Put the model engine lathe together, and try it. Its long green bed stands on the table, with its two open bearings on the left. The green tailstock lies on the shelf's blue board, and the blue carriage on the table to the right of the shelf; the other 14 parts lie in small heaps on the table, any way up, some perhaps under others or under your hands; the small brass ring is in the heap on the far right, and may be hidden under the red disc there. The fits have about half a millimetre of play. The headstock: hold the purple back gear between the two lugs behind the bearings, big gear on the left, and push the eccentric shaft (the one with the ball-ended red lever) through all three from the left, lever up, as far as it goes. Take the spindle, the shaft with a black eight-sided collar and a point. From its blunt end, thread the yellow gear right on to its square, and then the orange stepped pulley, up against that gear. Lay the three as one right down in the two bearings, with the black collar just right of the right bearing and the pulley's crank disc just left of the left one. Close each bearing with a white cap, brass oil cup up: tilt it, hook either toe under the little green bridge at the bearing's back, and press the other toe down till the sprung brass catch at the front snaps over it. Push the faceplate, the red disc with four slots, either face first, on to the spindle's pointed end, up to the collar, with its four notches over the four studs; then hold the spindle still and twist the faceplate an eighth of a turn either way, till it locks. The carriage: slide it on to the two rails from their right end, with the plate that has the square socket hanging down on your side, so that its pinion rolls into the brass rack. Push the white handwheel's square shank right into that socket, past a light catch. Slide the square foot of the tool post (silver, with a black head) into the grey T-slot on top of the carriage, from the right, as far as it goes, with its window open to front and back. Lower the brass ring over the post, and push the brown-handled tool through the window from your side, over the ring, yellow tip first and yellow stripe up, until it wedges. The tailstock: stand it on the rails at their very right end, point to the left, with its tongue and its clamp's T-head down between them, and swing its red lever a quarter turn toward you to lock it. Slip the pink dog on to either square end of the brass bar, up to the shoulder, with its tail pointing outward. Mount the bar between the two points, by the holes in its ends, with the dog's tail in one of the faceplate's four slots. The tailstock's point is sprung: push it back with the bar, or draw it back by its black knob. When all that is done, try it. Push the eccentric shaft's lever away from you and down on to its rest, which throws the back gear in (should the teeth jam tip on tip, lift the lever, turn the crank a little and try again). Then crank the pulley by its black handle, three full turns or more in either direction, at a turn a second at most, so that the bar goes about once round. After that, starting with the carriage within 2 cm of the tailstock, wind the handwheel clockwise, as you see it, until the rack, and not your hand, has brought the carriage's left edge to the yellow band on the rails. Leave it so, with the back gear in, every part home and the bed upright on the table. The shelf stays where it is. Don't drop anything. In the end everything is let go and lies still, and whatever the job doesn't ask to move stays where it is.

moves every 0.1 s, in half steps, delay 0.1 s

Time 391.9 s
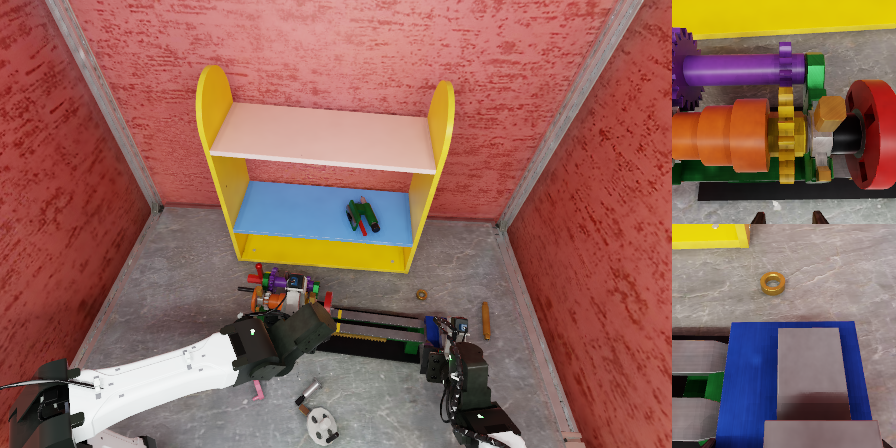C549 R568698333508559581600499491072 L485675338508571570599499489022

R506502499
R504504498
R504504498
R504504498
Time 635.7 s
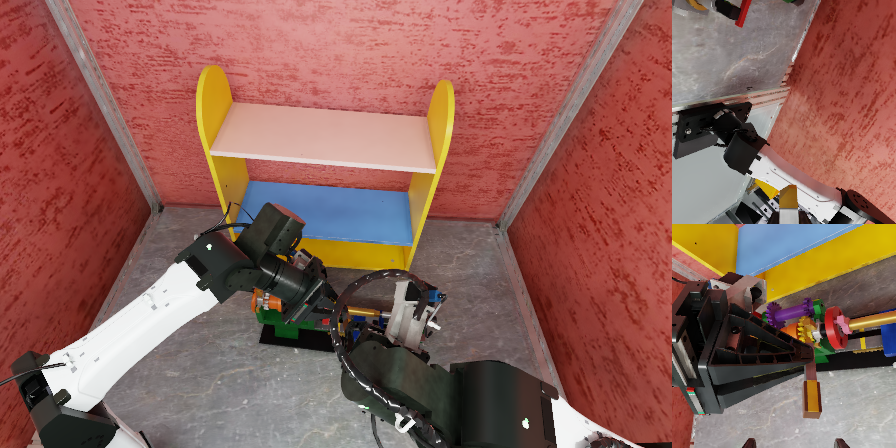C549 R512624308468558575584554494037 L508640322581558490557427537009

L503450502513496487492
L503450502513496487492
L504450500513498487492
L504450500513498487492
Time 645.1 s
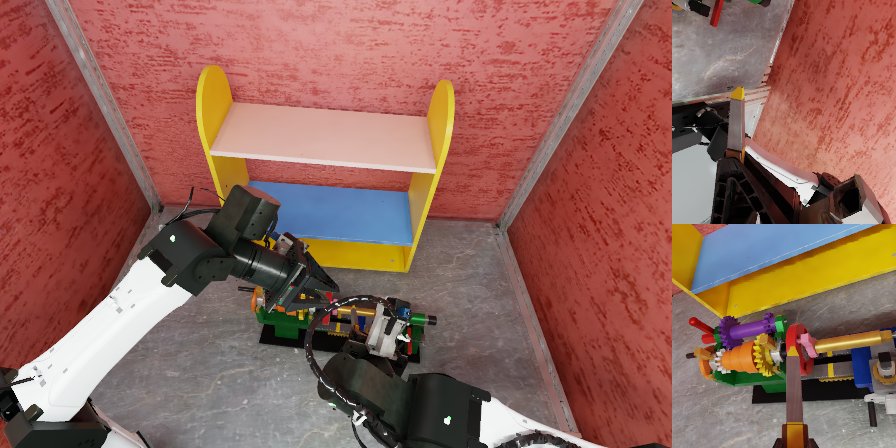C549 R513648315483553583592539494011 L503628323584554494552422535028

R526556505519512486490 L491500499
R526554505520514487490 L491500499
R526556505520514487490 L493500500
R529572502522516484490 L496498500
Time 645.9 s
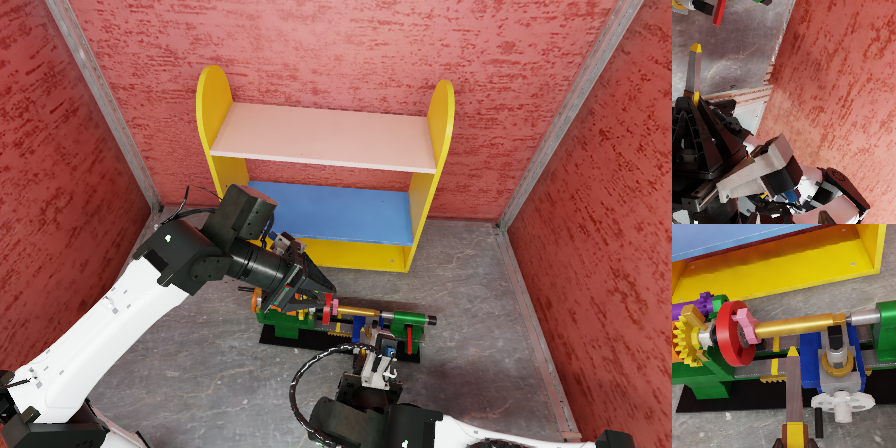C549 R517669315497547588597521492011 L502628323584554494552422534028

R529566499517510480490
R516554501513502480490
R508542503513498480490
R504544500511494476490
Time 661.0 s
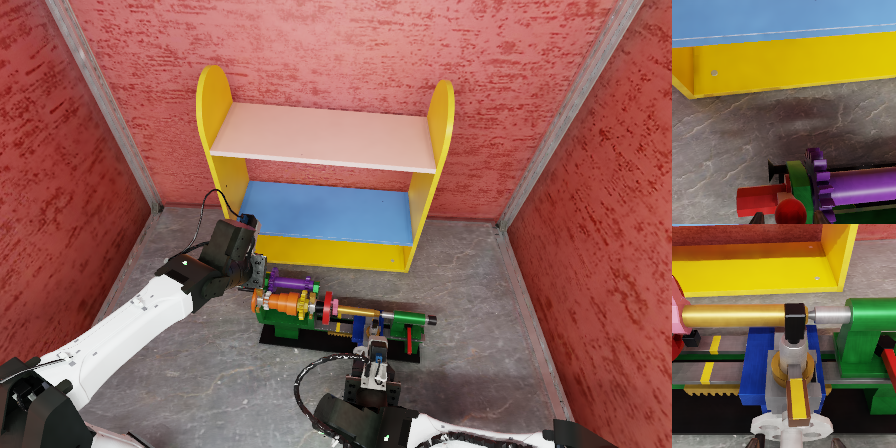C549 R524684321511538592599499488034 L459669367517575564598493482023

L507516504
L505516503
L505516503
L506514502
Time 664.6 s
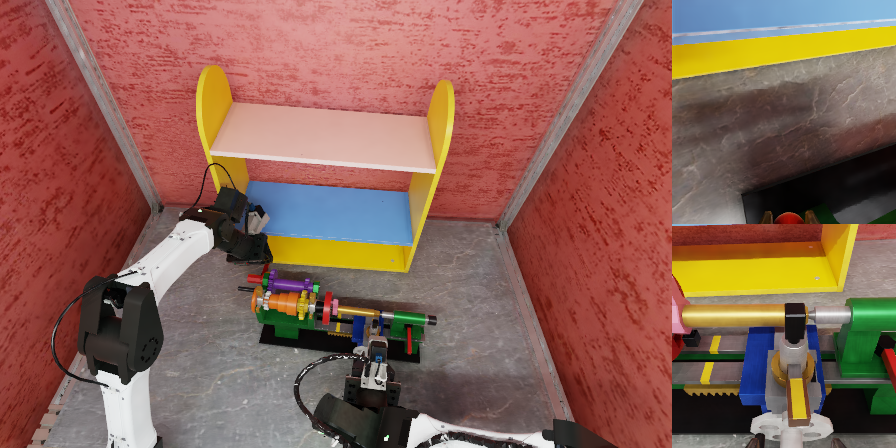C549 R524684321511538592599499489034 L463688383547585524588457478016

L506538480483514489500
L506538480484514492500
L504542479483512494500
L501544477483512496500
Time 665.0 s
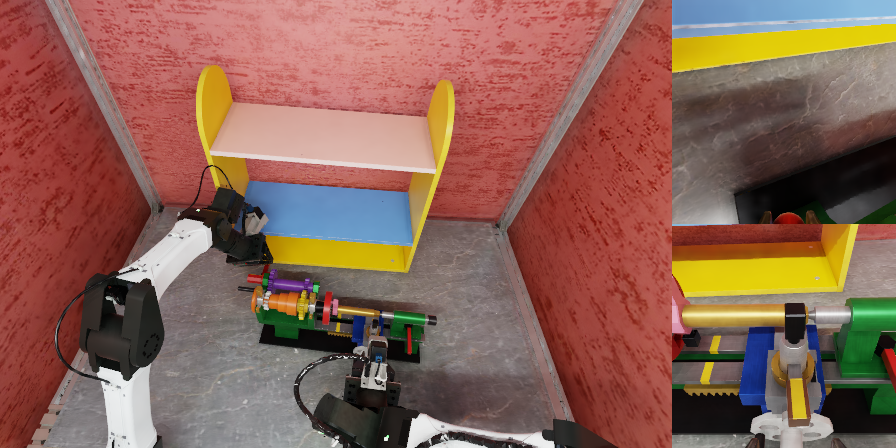C549 R524684321511538592599499489034 L463689383552583520585452480016

L499548476485512497500
L498548477484512499500
L498548477486512500500
L498546477487512501500
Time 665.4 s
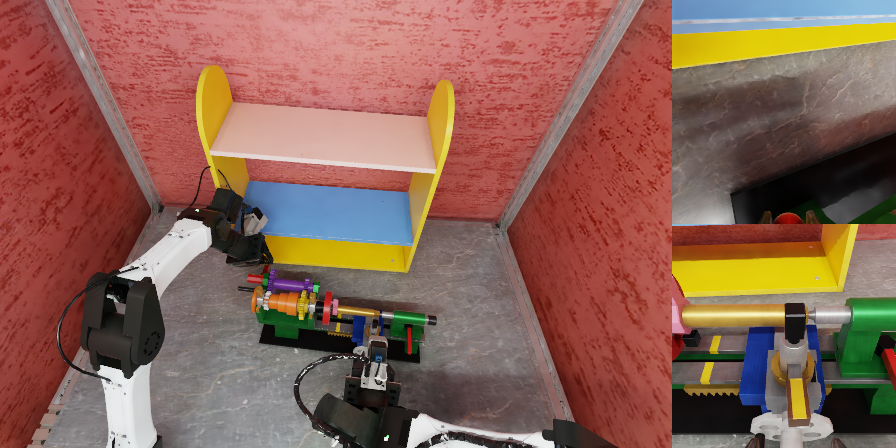C549 R524684321511538592599499489034 L463689383554582519584449481017

L498546477488512504500
L498546477488512504500
L498546477488512504500
L498544477490512505500
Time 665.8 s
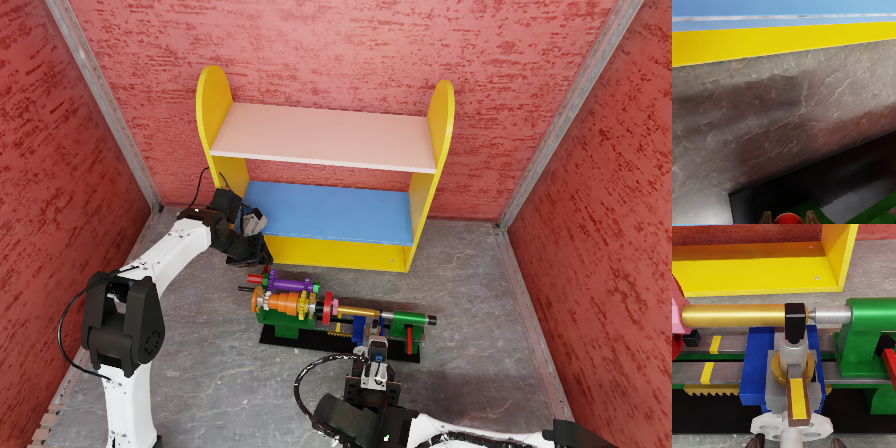C549 R524684321511538592599499489034 L463690383555581518583448481017

L497542479490510508500
L494542480490510508500
L494542480490510508500
L494542480490510508500
L494542480490510508500
L494542480490510508500
L494540480490510508500
L494540480490510508500
L494540480490510508500
L494540480490510508500
L500500500500500500500
hold
hold
hold
hold
L500500500
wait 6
L500500500500500500515
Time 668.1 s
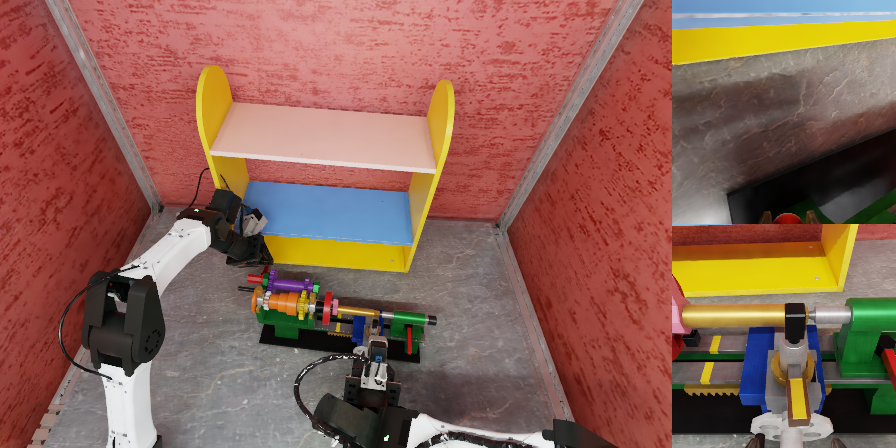C549 R524684321511538592599499489034 L463690383556581517583447481017

L500500500500500500514
L500498500500500500510
L500488500
L500486500
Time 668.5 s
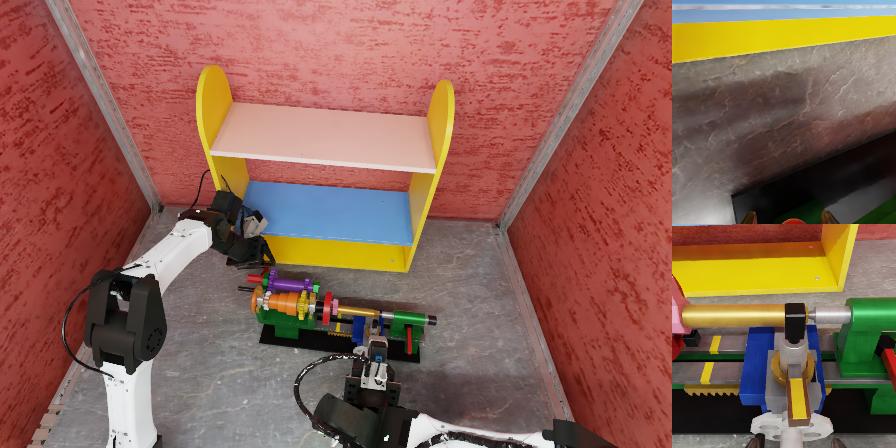C549 R524684321511538592599499489034 L463692383555582516583448481031

L503486499
L503486499
L503486499
L500486500
L500486500
L500486500
L503488499
L501490498
L501490498
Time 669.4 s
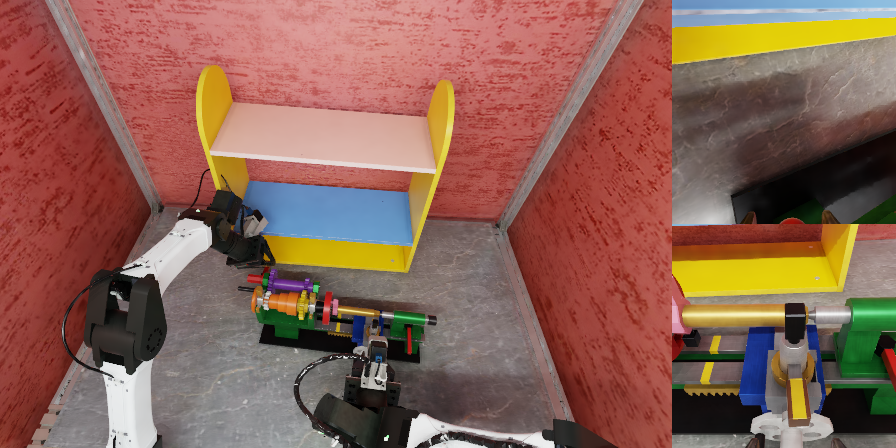C549 R524684321511538592599499489034 L463691383555582517583448481031

L501490498
L501492498
L500496500
hold
hold
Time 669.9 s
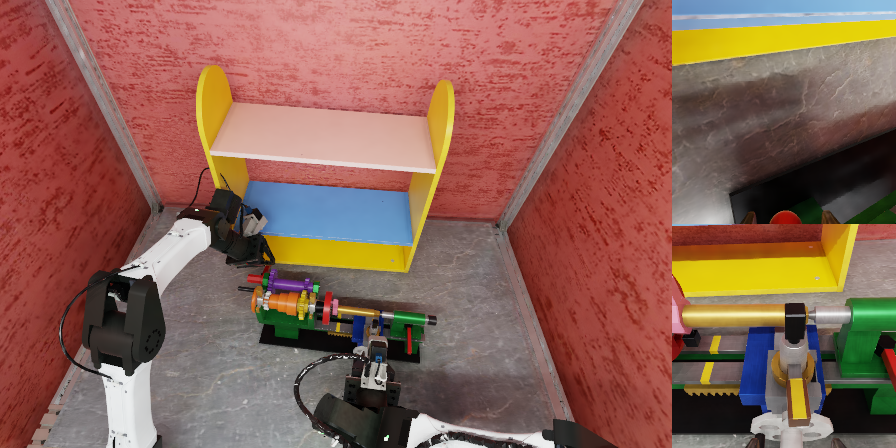C549 R524684321511538592599499489034 L463690383555582517583448481031

hold
L495498485494502501500
L486494470489504502500
L475468494499496502500
L468444520510488499500
L464418519521474497500
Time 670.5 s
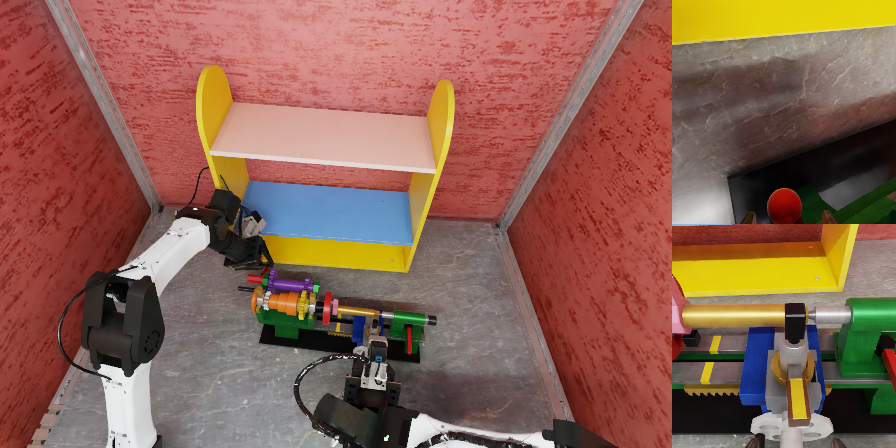C549 R524684321511538592599499489034 L461687381555582516584448483031

L466408502521462497500
L472424466510462495500
L477448447500462496500
L478476441489464495500
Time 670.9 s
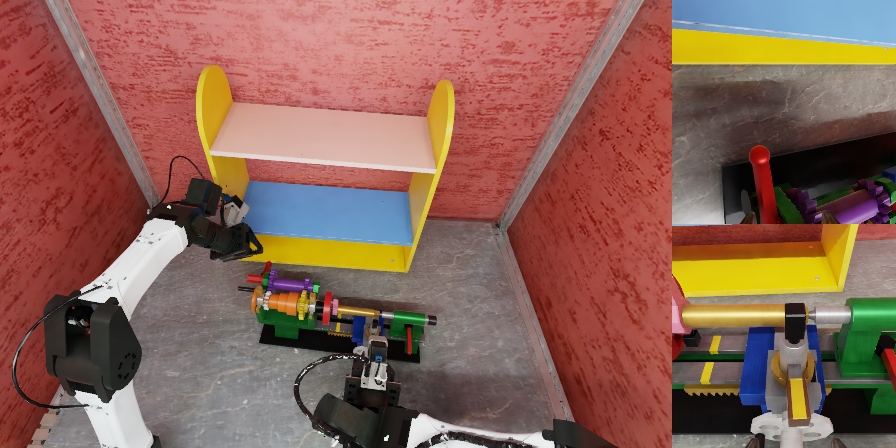C549 R524684321511538592599499489034 L457670376554578532583445492031

L479498437474464495500
L478506434467464496500
L476514434460462496500
L472520437454460497500
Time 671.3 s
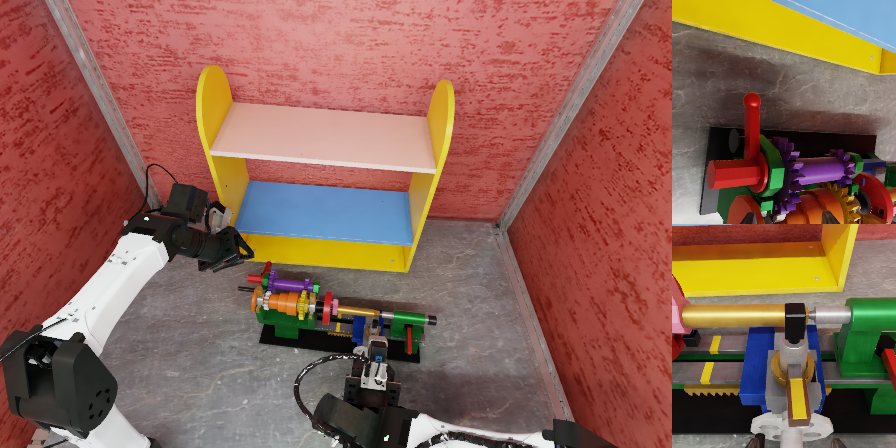C549 R524684321511538592599499489034 L454665366553578533580441511031

L468526439454456497500
L465530437454454497500
L463532436456454498500
L461532439456452498500
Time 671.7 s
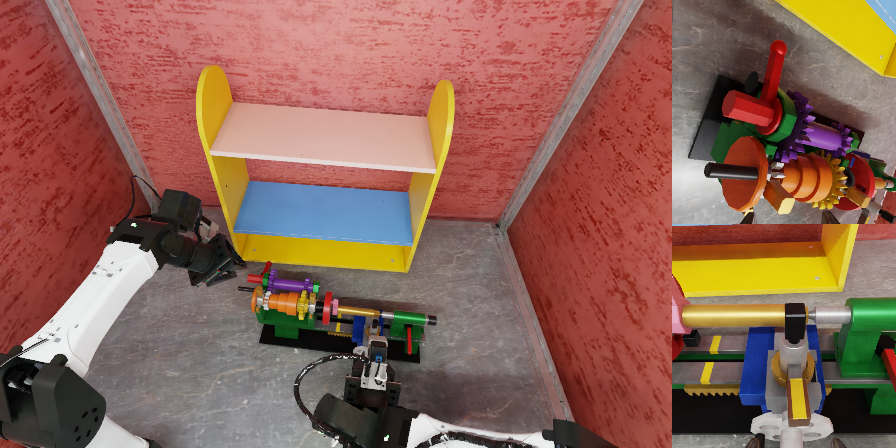C549 R524684321511538592599499489034 L451664357551581529573442536031

L462536447456452498500
L466542452456452498500
L471544460457450496500
L474542467458448495500
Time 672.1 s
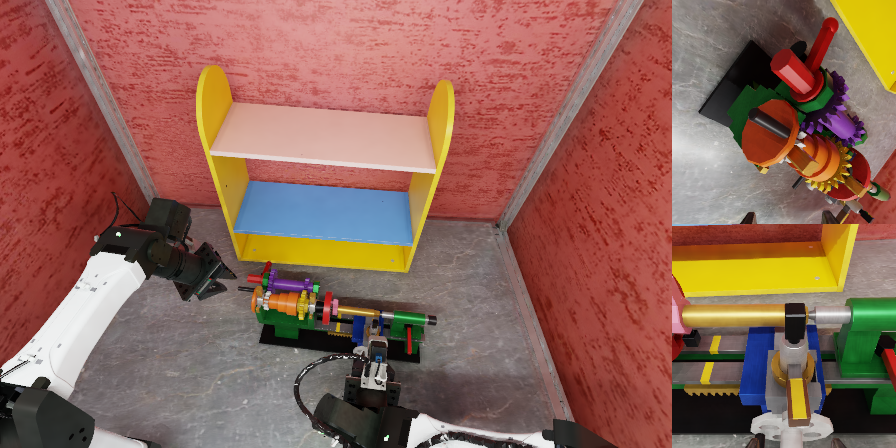C549 R524684321511538592599499489034 L448665349548584526560447560031

L477538480462448492500
L479534491465446492500
L487534501466446490500
L496532507469446489500
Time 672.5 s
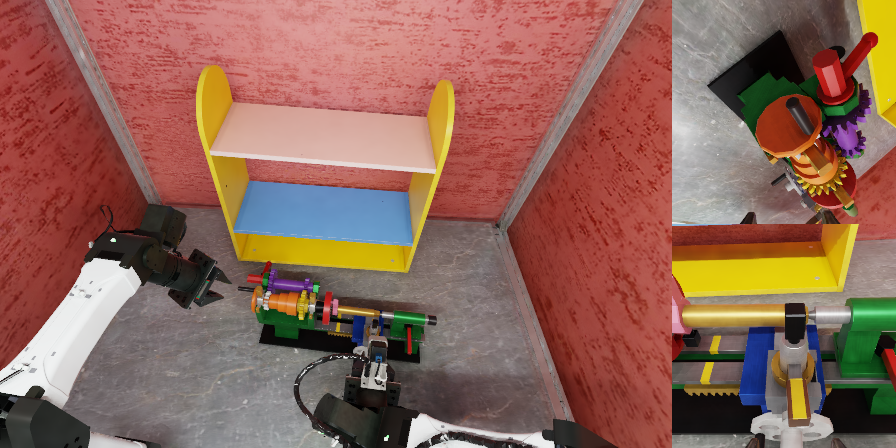C549 R524684321511538592599499489034 L446666347548584525540454579031

L500536514469448489500
L505540518468448491500
L505544525470462495500
L506550528474474500500
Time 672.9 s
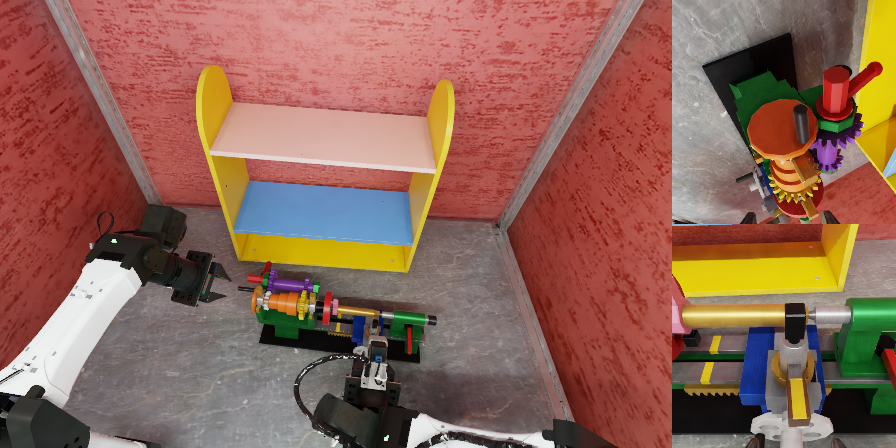C549 R524684321511538592599499489034 L447666348548584526517462591031

L506550532478486505500
L504538531485490505500
L506530528490494505500
L504530524491496506500
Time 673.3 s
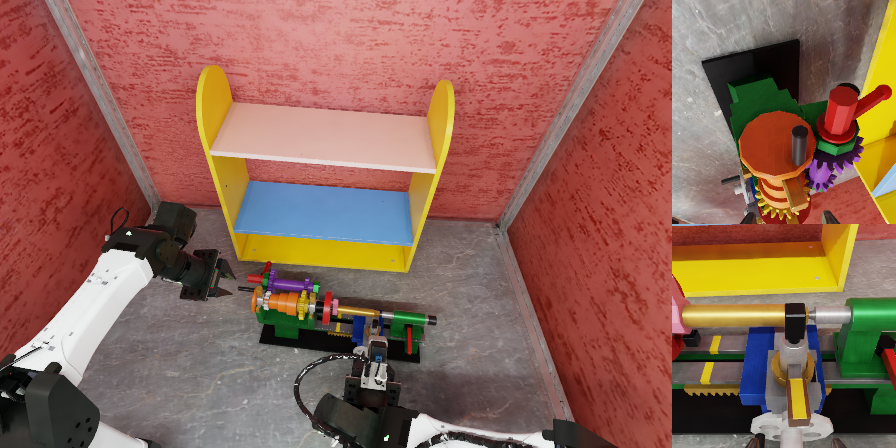C549 R524684321511538592599499489034 L448669352547585523512468594031

L504534524488496507500
L502536523488496507500
L501534517490498508500
L499532509490498508500
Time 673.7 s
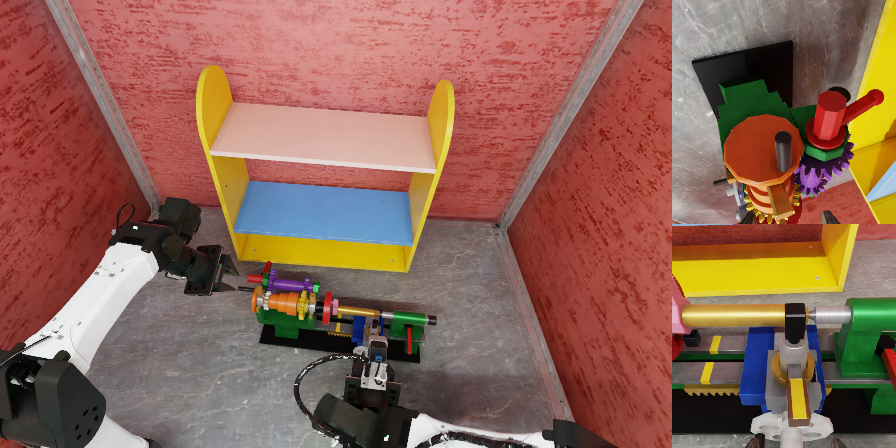C549 R524684321511538592599499489034 L449670354547586522511470595031

L498528506491498506500
L497528505491498506500
L497530505491498506500
L497530505491498506500
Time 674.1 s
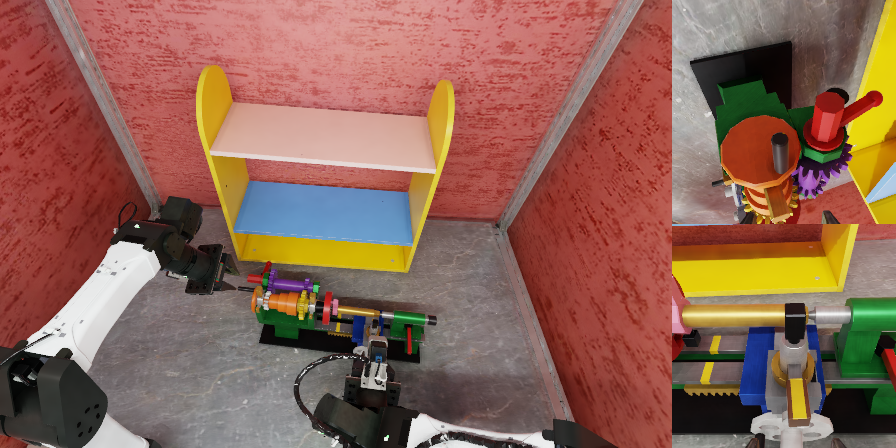C549 R524684321511538592599499489034 L449671355546586522511470595031

L498526503492500505500
L499516502495500504500
L498506499
hold
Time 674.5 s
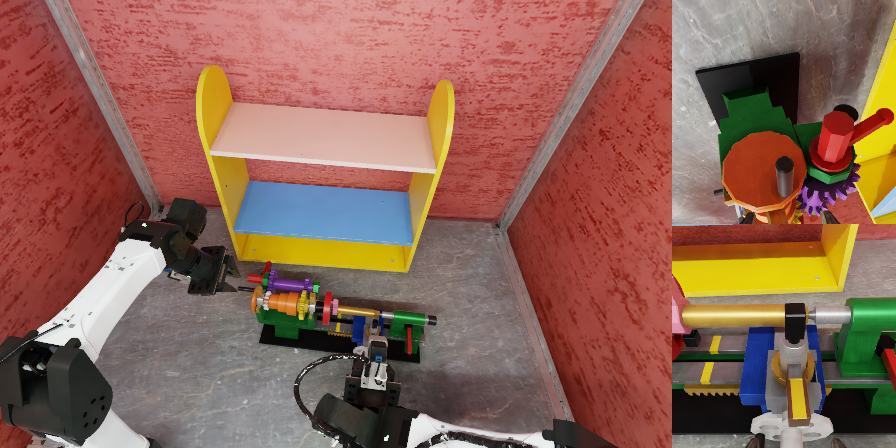C549 R524684321511538592599499489034 L449674355544588519511474596031

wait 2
L507512500
L512524503
L512526503
L511534505
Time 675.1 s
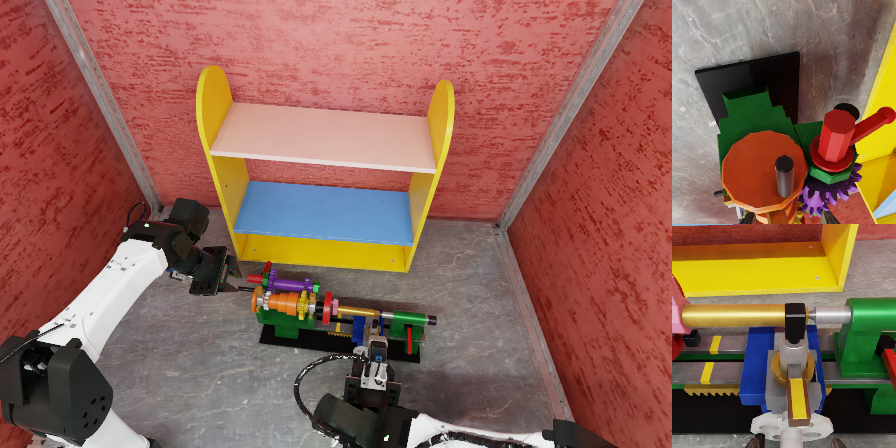C549 R524684321511538592599499489034 L450675355544588519512473596031

L509536504
L510536506
L508532505
L508530505
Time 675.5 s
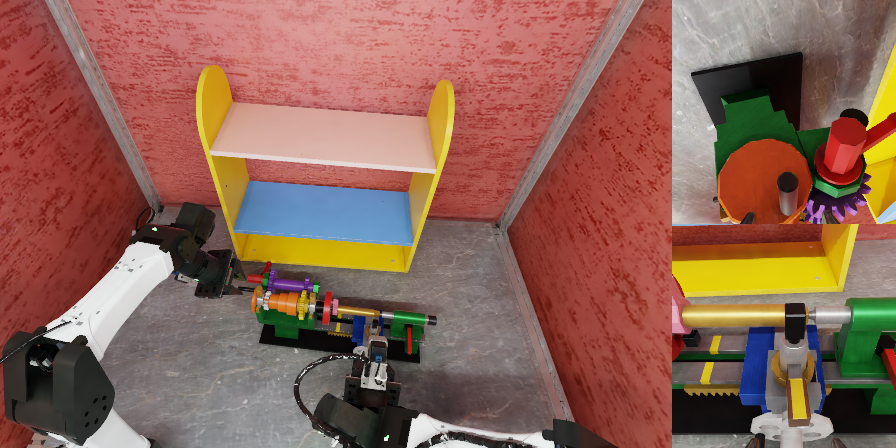C549 R524684321511538592599499489034 L452678356544588519512474596031

L507528504
L507530504
L507530504
L503526502
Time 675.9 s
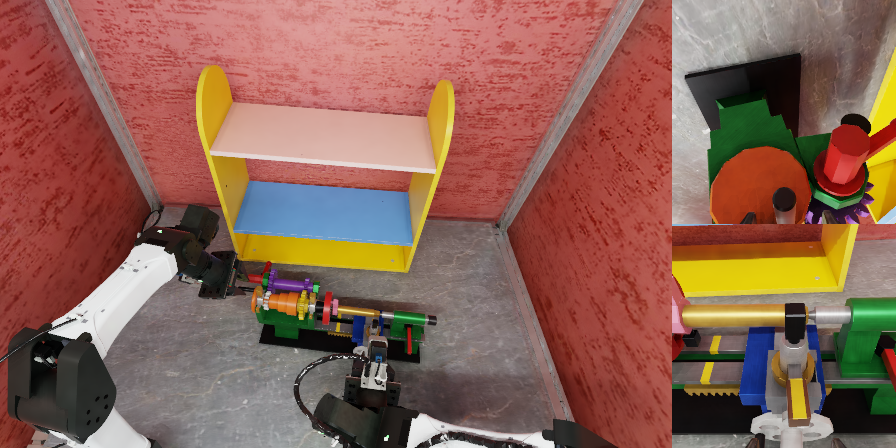C549 R524684321511538592599499489034 L453680356544588519512473596031

L502522501
L500518500
L501516498
L499518497
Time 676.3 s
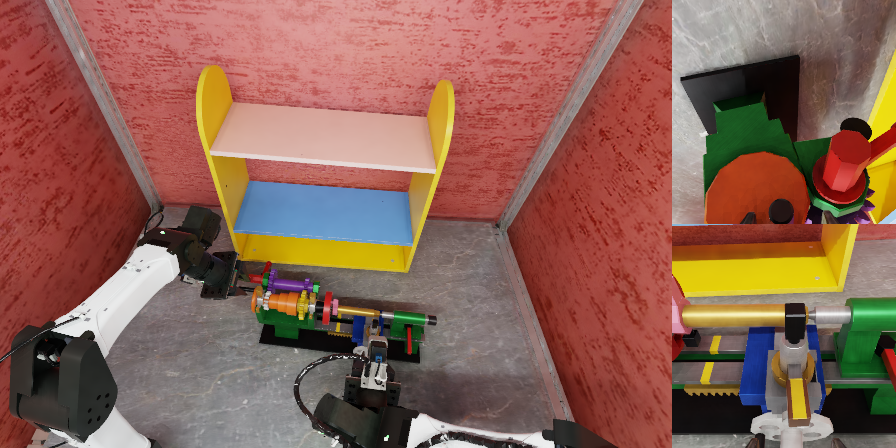C549 R524684321511538592599499489034 L453680357544588520511473596031

L499518497
L499514497
L500506500
hold
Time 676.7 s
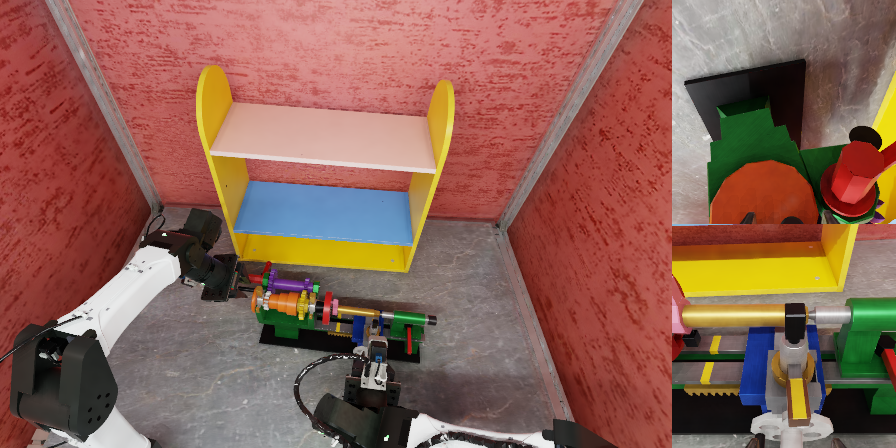C549 R524684321511538592599499489034 L453682356544588519511474596031

hold
L501502498500500500470
L499502497500500500470
L501500498500500500488
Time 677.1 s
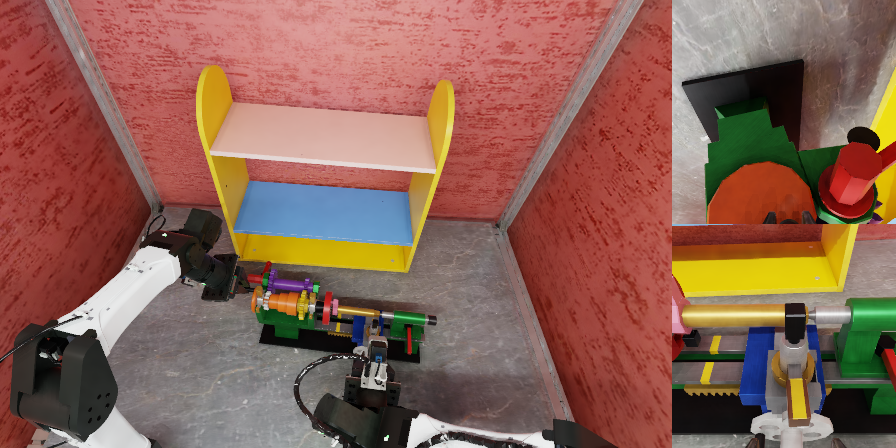C549 R524684321511538592599499489034 L453683357544588519511473596009

L499500497500500500492
L499500497498500499492
L499500497500500500492
hold
hold
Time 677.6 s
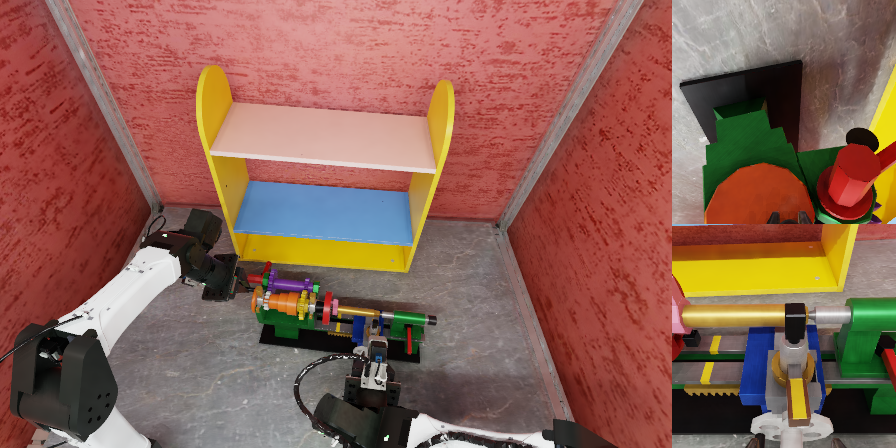C549 R524684321511538592599499489034 L453683357544588520511473596009

L500498496
L499498494
L499498494
L499498494
L500498496
L500498496
L500498496
L500498496
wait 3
L499498494
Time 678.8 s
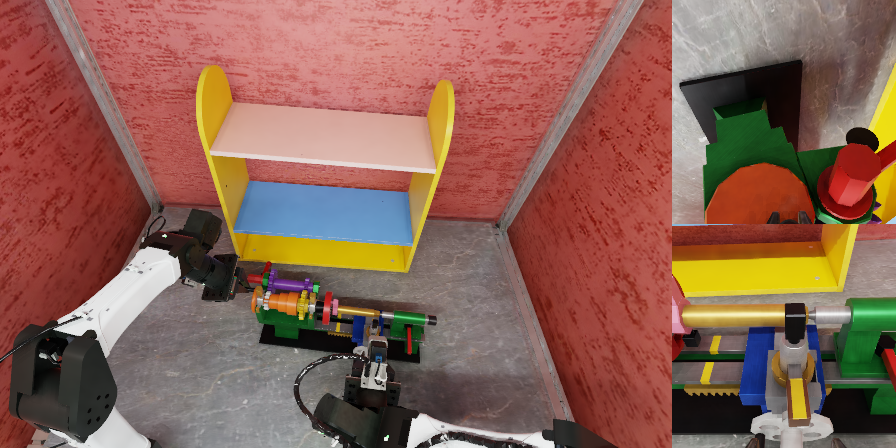C549 R524684321511538592599499489034 L453683357544588520511473596009

L498498492
L497496486
L497496482
L498500477
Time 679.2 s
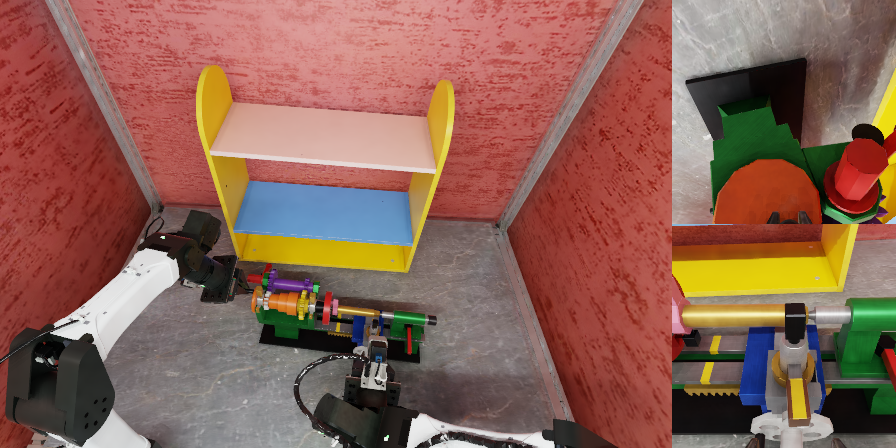C549 R524684321511538592599499489034 L453682354544588519511473596009

L498502477
L497508479
L497510482
L499514487
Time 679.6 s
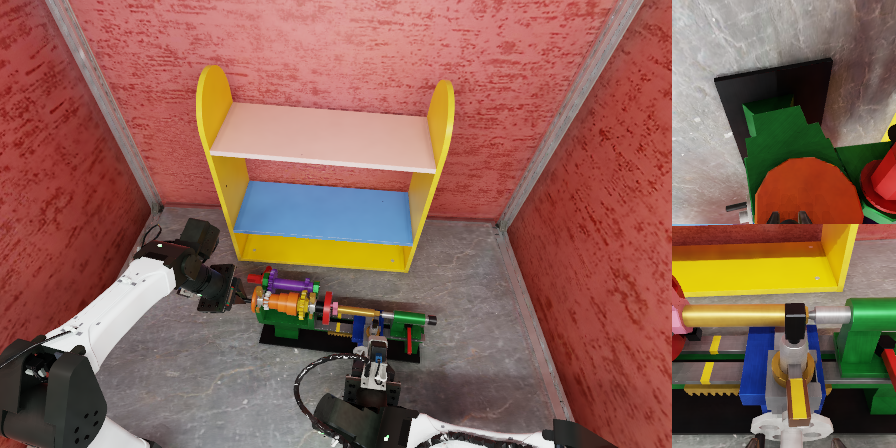C549 R524684321511538592599499489034 L452684349543589517511476596009

L498514492506500499492
L500520496
L499526497
L501532503
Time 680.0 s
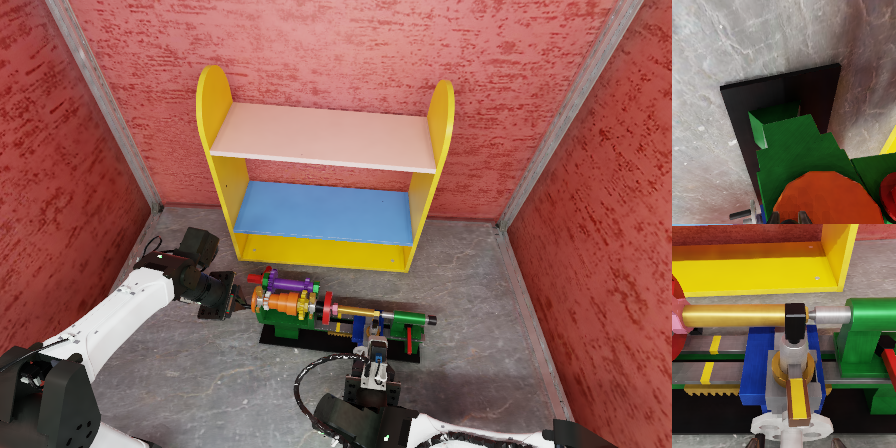C549 R524684321511538592599499489034 L452687348543588519511473596009

L502532508
L501532517
L501534524
L501534532
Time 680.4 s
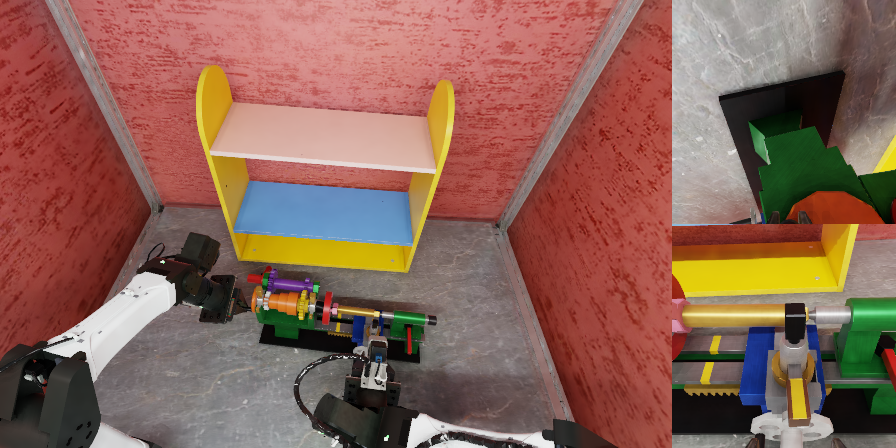C549 R524684321511538592599499489034 L452691349543588520511473596009

L501532539
L502520544
L501512546
L502500549
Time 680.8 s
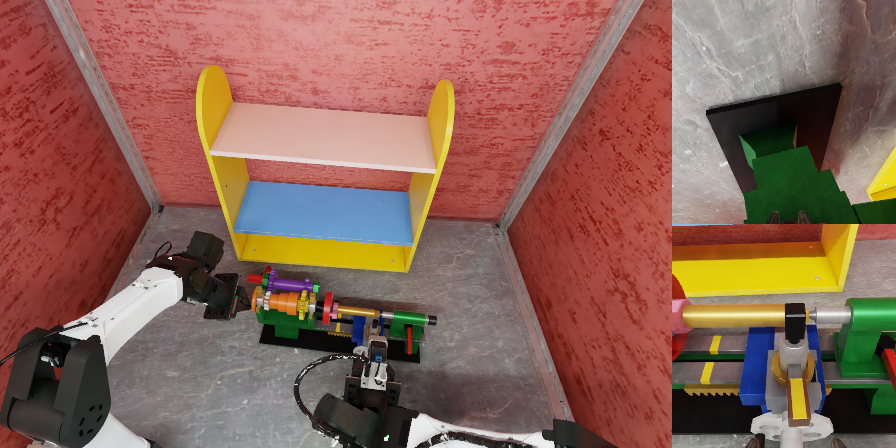C549 R524684321511538592599499489034 L453694353543588518511475596009

L502492549
L502482549
L502472549507500497492
L501462546509500497492
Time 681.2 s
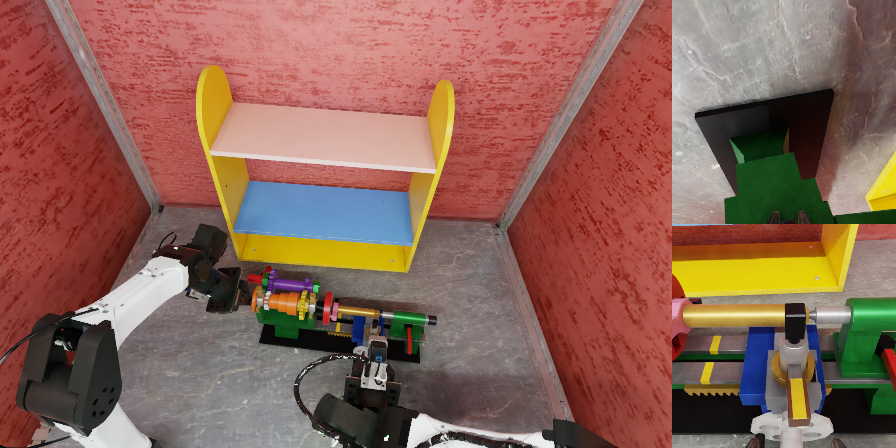C549 R524684321511538592599499489034 L453694355542589515511478597009

L504454543510502495492
L505444537513502494492
L504432534516502494492
L505424525519502493492
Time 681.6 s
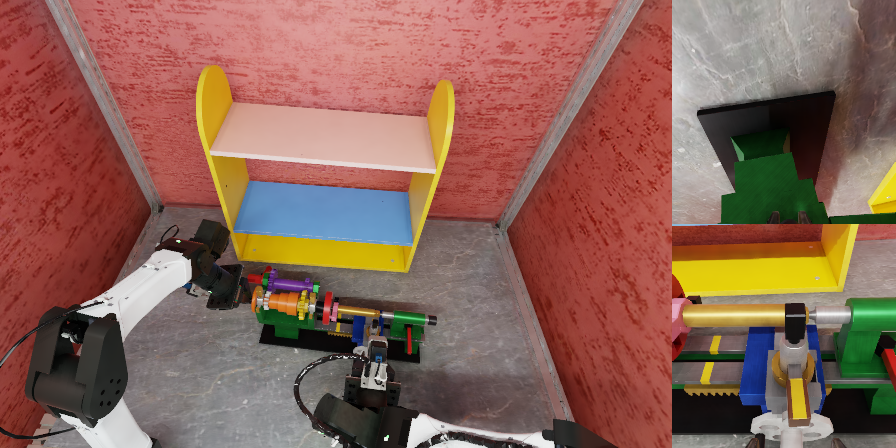C549 R524684321511538592599499489034 L453694355541590512511482598009

L506416520520502494492
L504412512520502494492
L502406501520502494492
L501408503520502494492
L500408493520502494492
L500408486520502491492
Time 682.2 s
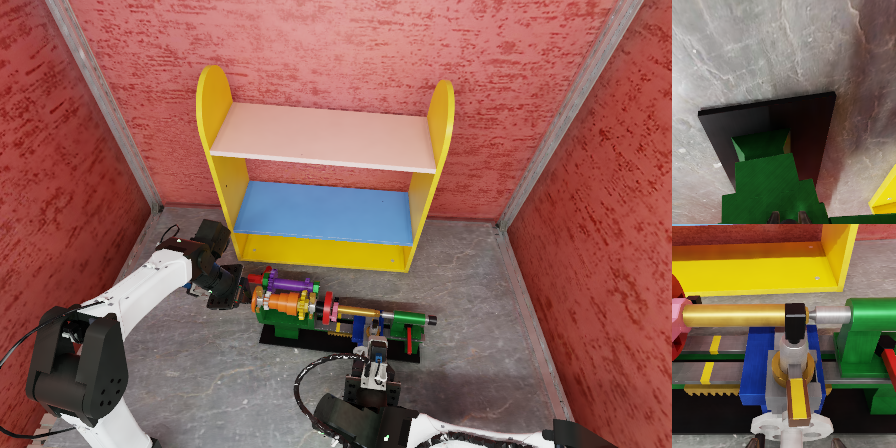C549 R524684321511538592599499489034 L453694355540591512511482598009

L499408480520502491492
L499408480520502491492
L499410483520504491492
L501412484521504490492
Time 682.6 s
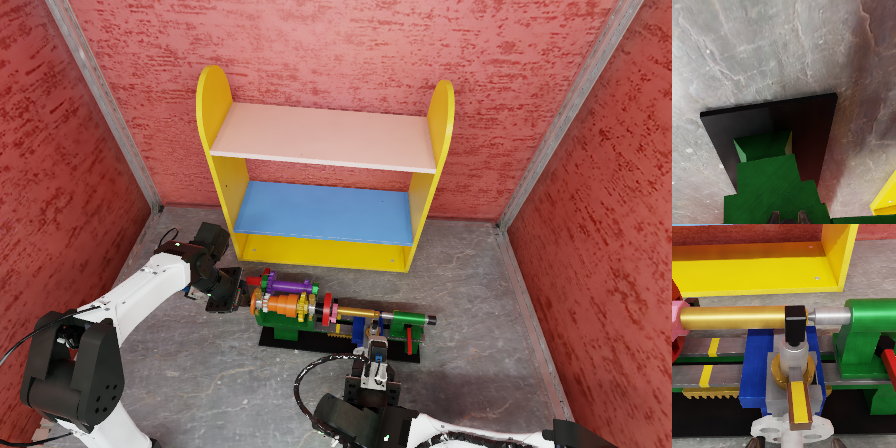C549 R524684321511538592599499489034 L452694353539591512510483598009

L502416482521506490492
L501418479521506490492
L501416484518506490492
L503416488518508490492
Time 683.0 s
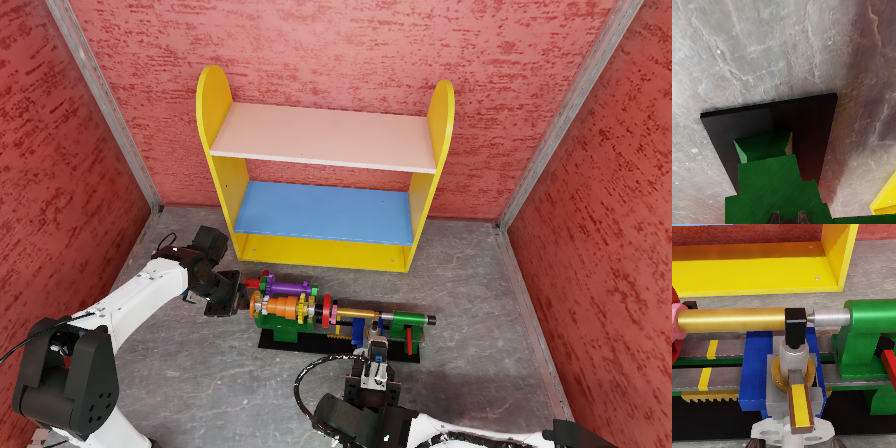C549 R524684321511538592599499489034 L452694351539591514508482598009

L504416493518508490492
L504416493518508490492
L504416493518508490492
L504416493518508490492
L504416493518508490492
L504416493518508490492
L504416493518508490492
L504416493518508490492
L504416493518508490492
L504416493518508490492
L504416493518508490492
L500500500500500500492
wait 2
L499496502
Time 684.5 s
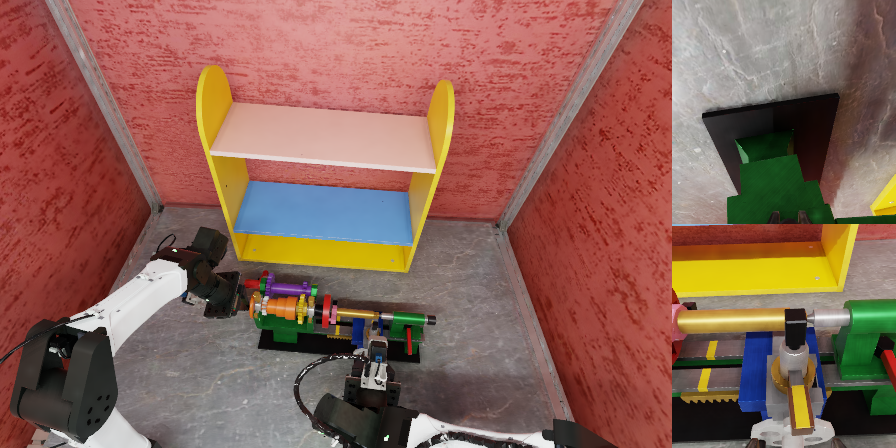C549 R524684321511538592599499489034 L452694350539591513508483598009

L501496503
L501498503500500500492
L501500503
hold
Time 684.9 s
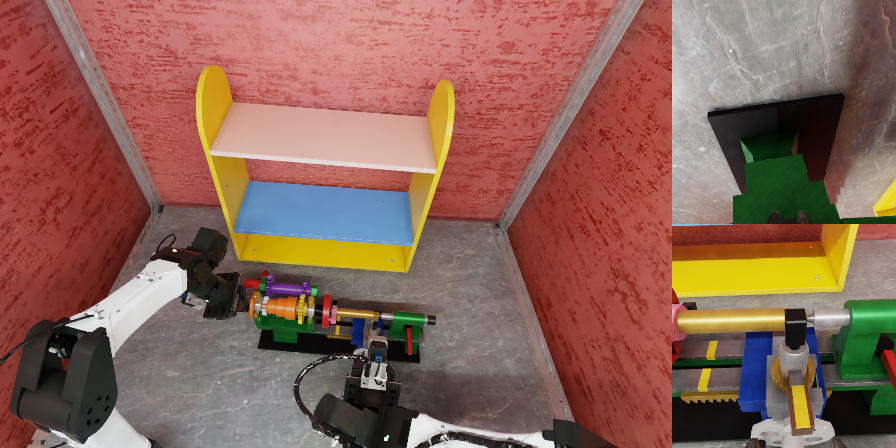C549 R524684321511538592599499489034 L452694350539591512508483598009

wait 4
L503498507510504495492
L502498511521508490492
L505500515521508490492
L505500522517508492492
L507500530512506493492
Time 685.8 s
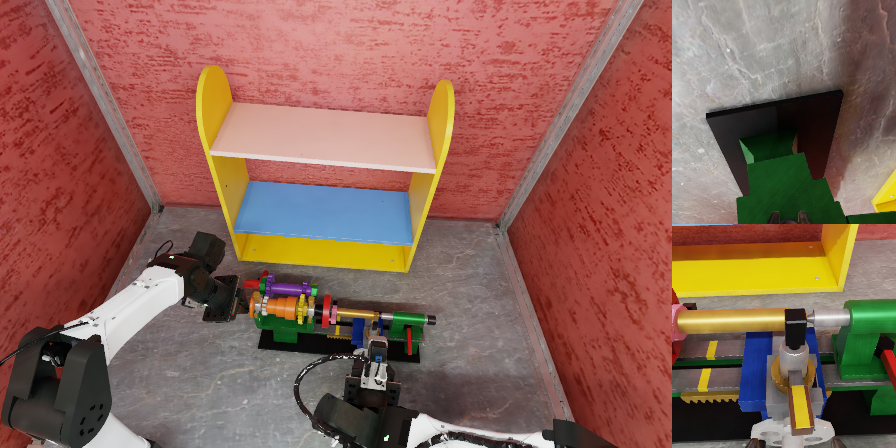C549 R524684321511538592599499489034 L452694349541590516509479597009

L508502536512506493492
L509502541512506493492
L509500549510508495492
L510496551510508495492
